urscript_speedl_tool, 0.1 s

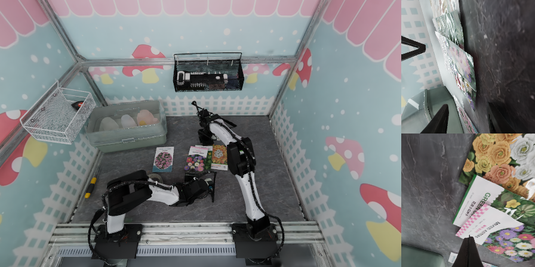R 16 827 578, -20 97 13, 26 18 -95, 0. L -42 854 394, 6 49 87, -10 87 -49, 46. Camera 889, 0 78 62, 100 0 0

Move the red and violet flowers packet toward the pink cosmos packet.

speedl(in_tool([0.000, 0.000, 0.000, 0.00, 0.00, 0.00]), a=5) # right
rq_move(255) # right
speedl(in_tool([0.000, 0.000, 0.000, 0.00, 0.00, 0.00]), a=5) # left
rq_move(130) # left
